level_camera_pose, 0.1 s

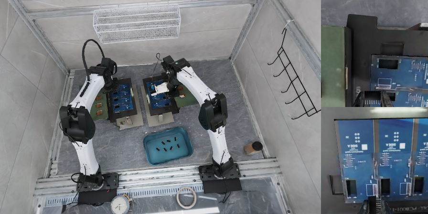R 25 826 505, -23 97 -3, -21 -2 98, 13. L -290 831 555, -13 95 29, 96 5 26, 19. Camera 973, -1 88 47, 100 1 0
R506706376477597497479498598013 L427708389487595529596505526019

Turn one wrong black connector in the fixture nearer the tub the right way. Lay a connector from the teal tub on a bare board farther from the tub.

R505710376476597493478501598006 L429708392491593534597501523012
